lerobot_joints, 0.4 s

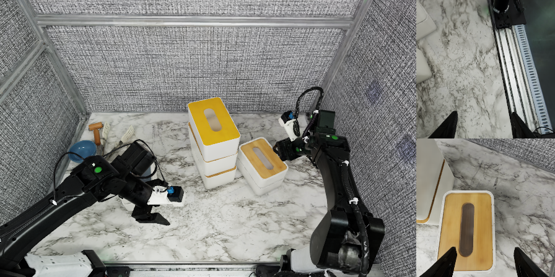R joints -11 83 74 -46 -23 -29, 376 -314 215, 60 27 -75, 42 -91 1, 68. L joints -43 71 72 -69 31 51, 132 63 230, -11 -59 -80, -98 18 1, 60. Camera -137 -43 881, 63 -1 -77, 0 -100 1
{"right_j1.pos": -11.1, "right_j2.pos": 82.7, "right_j3.pos": 74.4, "right_j4.pos": -46.5, "right_j5.pos": -23.1, "right_j6.pos": -29.5, "right_grip.pos": 73, "left_j1.pos": -42.7, "left_j2.pos": 71.2, "left_j3.pos": 72.5, "left_j4.pos": -68.8, "left_j5.pos": 30.9, "left_j6.pos": 50.8, "left_grip.pos": 64}

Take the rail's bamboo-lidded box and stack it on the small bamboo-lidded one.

{"right_j1.pos": -11.8, "right_j2.pos": 82.4, "right_j3.pos": 73.8, "right_j4.pos": -50.8, "right_j5.pos": -22.0, "right_j6.pos": -31.1, "right_grip.pos": 74, "left_j1.pos": -42.7, "left_j2.pos": 71.2, "left_j3.pos": 72.5, "left_j4.pos": -68.8, "left_j5.pos": 30.9, "left_j6.pos": 50.8, "left_grip.pos": 64}
